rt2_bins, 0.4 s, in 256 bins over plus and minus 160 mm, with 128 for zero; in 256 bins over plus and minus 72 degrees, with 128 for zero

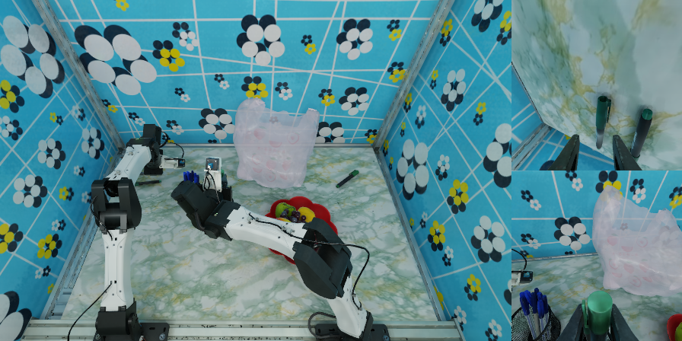R 388 69 241, 96 -12 -27, -12 -99 -1, 22. L 581 369 50, 37 26 -89, -91 -6 -40, 30. Camera -112 -46 885, 63 1 -77, 1 -100 -1

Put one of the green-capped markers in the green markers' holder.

0 128 128 128 128 128 128 255 127 128 127 128 128 128 171
